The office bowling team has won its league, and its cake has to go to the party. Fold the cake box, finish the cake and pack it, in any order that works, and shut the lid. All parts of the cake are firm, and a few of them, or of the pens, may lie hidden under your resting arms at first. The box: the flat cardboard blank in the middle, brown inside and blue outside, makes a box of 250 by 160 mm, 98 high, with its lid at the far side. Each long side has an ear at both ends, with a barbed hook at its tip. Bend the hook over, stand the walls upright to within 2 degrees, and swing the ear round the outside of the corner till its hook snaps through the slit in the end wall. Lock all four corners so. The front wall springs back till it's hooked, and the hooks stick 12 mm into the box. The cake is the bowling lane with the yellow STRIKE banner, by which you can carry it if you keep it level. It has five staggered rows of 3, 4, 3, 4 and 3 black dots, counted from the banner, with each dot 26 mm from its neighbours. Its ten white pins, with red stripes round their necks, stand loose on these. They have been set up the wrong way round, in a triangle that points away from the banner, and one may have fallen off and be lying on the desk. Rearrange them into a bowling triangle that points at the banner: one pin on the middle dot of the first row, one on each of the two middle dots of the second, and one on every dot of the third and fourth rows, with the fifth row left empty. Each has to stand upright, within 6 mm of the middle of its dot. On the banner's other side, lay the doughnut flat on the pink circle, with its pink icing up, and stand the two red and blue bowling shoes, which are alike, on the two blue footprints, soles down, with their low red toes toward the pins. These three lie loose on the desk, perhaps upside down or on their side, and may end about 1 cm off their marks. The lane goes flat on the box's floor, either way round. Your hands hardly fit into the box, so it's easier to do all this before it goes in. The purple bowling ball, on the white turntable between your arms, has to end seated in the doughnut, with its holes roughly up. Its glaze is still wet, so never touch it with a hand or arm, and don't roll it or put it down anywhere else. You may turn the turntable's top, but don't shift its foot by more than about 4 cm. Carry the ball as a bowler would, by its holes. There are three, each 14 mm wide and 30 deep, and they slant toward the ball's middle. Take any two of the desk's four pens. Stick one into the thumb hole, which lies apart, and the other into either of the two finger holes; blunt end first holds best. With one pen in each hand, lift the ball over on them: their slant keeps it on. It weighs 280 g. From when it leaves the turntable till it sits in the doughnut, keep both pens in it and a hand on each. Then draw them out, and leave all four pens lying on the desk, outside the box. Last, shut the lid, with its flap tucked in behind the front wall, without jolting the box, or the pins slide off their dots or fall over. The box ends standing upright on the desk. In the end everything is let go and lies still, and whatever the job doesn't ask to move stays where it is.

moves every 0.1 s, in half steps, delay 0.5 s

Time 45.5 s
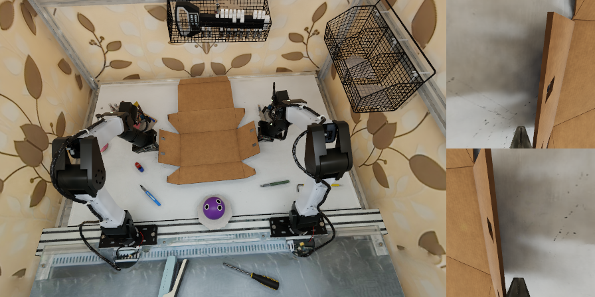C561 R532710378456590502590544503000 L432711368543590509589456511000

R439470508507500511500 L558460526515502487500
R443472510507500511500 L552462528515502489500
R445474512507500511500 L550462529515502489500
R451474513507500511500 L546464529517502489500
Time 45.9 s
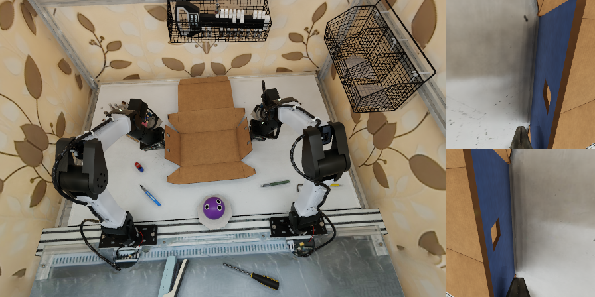C561 R523707376455589502589545503000 L440708368544589508589455511000

R453478515507500511500 L546466531517504489500
R451480515507500511500 L546468531517504489500
R447480515509498511500 L548470531517504489500
R447480515509498511500 L544472531517504491500
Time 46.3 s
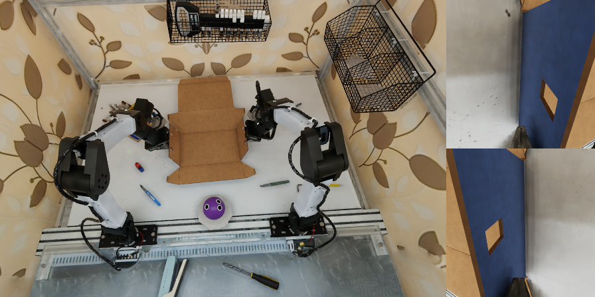C561 R519707375455589501589545502000 L444708368545589508588455511000

R449480515509496513500 L544470529517504489500
R451478515507496514500 L542468529517504487500
R451478515507496514500 L542468529515506485500
R451478515507496516500 L540468529515506485500
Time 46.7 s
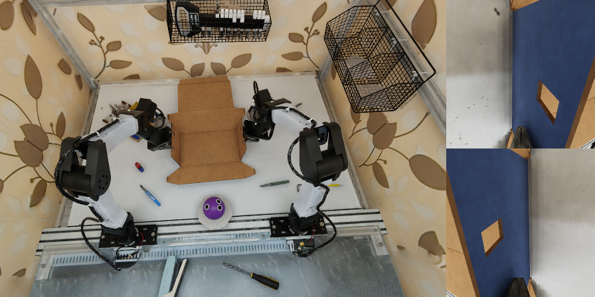C561 R518707375456590502590544501000 L446708368545589508588455512000

R451478515507494514500 L542468529517506485500
R451478515507494514500 L542468529517506485500
R451478515507494514500 L542468529517506485500
R451478515507494516500 L540468529517506485500
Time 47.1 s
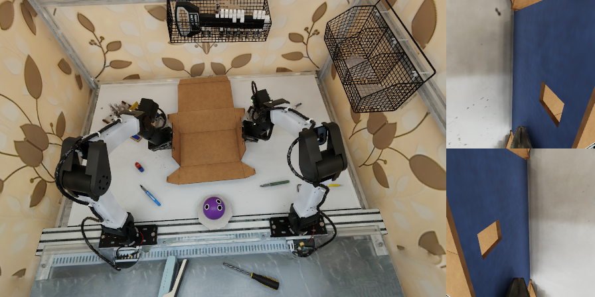C561 R517707375457590502590543500000 L447708368543590509589456513000

R451478513507494516500 L542468529517508485500
R451478513507494516500 L540468527515508485500
R451478513507494516500 L540468527515508485500
R451478513507494516500 L540468527515508485500
R451478513507494516500 L538468527515508485500
R453478513507494516500 L538468527515508485500
R461480511505496514500 L538468527515508485500
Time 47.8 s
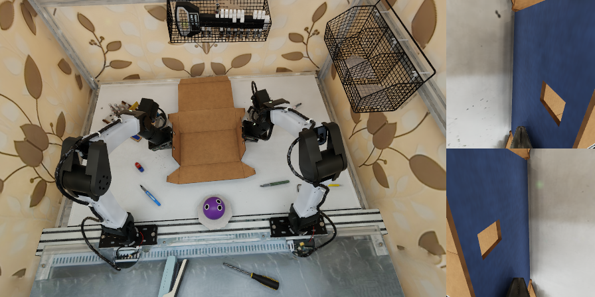C561 R517707375457590502590543500000 L447708369543590509589456513000

R472484506503498512500 L540468525515508485500
R478486501501498512500 L540468525515508485500
R478488499499496512500 L536470524513506485500
R480490497499496510500 L532470524513506487500
R480490495497496510500 L532470524513506487500
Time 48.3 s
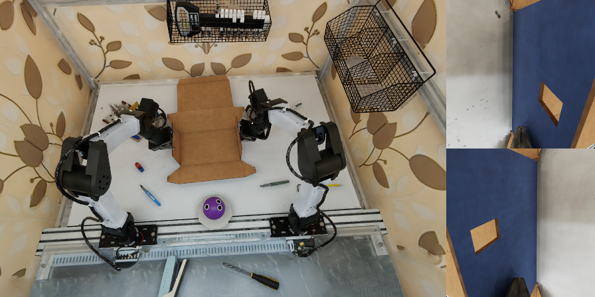C561 R515706377456590504590544502000 L447708369543590509589456513000

R480490495497496510500 L532470524513506487500
R480490495499496510500 L533472522513506487500
R480490495499496510500 L533472522513506487500
R480488495499496510500 L529474520511504487500
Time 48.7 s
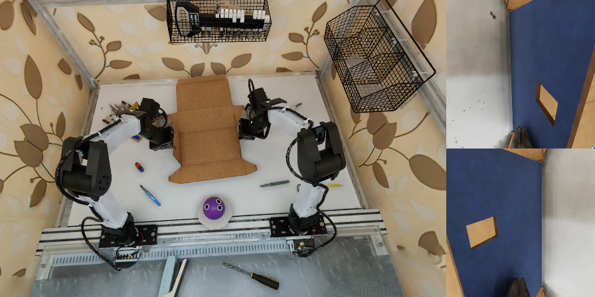C561 R514706378456589506590544502000 L448708369543590510589456512000

R480490495497496510500 L525478518509504487500
R480490495499496510500 L525478516509504487500
R480490495499496510500 L525478516509504487500
R480488495499496510500 L525478516509504487500
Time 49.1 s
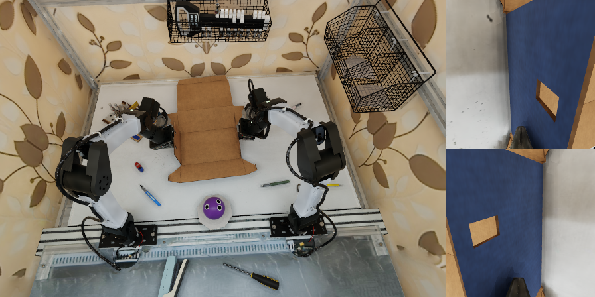C561 R514706378456589506590544502000 L448707370543590511589456511000

R480490495497496510500 L523478516509504487500
R480490495497496510500 L523478516507504486500
R480490495499496510500 L523478514507504488500
R480490495497496510500 L521480509505504488500
R480490493497496510500 L522484507505504488500
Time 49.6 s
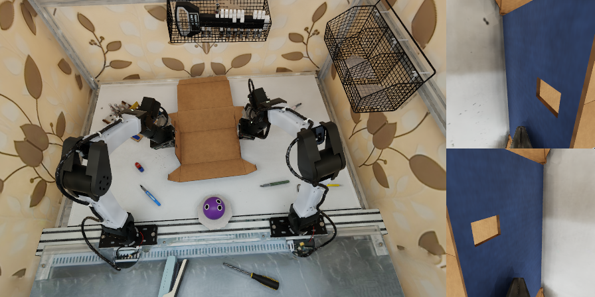C561 R514706378456589506590544502000 L449707370543589511589455510000

R480490493497496510500 L522486505505504488500
R480490495497496510500 L522486505503504488500
R480490495497496510500 L520486503503504488500
R480490495499494510500 L520486503503504488500
